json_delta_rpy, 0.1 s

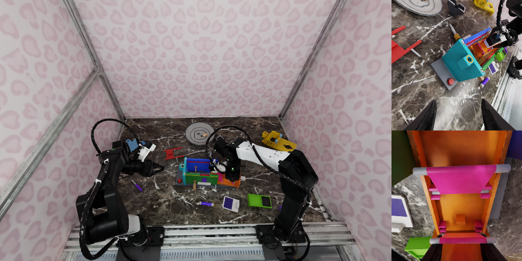R 252 -127 65, -1 -14 -99, 98 -19 1, 42. L 253 233 167, 25 -78 -57, -58 -59 56, 57. Camera -140 64 874, 66 -1 -75, -2 -100 0

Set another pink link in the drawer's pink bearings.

{"right": {"position": {"x": -0.3, "y": 0.1, "z": -0.4}, "grip": 0.00}, "left": {"grip": 0.62}}
